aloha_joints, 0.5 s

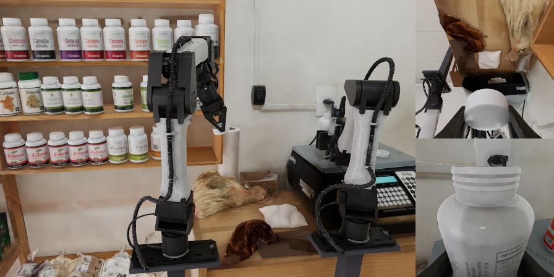R joints -19 94 23 70 -4 -2, 398 -355 279, 97 -26 -1, -26 -96 4, 67. L joints -19 89 99 -89 20 -111, 256 83 366, 6 -37 -93, 100 2 5, 48. Camera -610 228 604, 95 -12 -30, -12 -99 0
[-0.328, 1.551, 1.728, -1.560, 0.340, -1.937, 0.51, -0.333, 1.641, 0.405, 1.223, -0.068, -0.043, 0.72]

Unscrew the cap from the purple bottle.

[-0.328, 1.551, 1.728, -1.560, 0.340, -1.936, 0.05, -0.602, 1.879, 0.615, 1.233, -0.390, -0.029, 0.29]
